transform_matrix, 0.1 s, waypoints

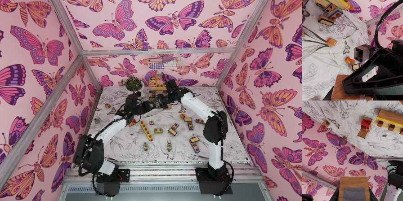R 377 54 216, -2 82 -58, -82 -34 -46, 31. L 375 59 218, 53 -74 -42, -18 -58 79, 42. Camera -121 59 908, 62 1 -79, -1 -100 -2
right matrix: 0.572 -0.820 -0.016 0.377 -0.465 -0.340 0.818 0.054 -0.676 -0.460 -0.575 0.216; gripper: 0.031
left matrix: 0.830 -0.179 0.528 0.375 0.342 -0.583 -0.737 0.059 0.440 0.792 -0.423 0.218; gripper: 0.042

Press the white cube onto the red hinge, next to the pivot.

right matrix: 0.570 -0.822 -0.006 0.377 -0.466 -0.329 0.822 0.054 -0.677 -0.465 -0.570 0.216; gripper: 0.000
left matrix: 0.830 -0.185 0.527 0.375 0.341 -0.579 -0.740 0.059 0.442 0.794 -0.418 0.218; gripper: 0.061
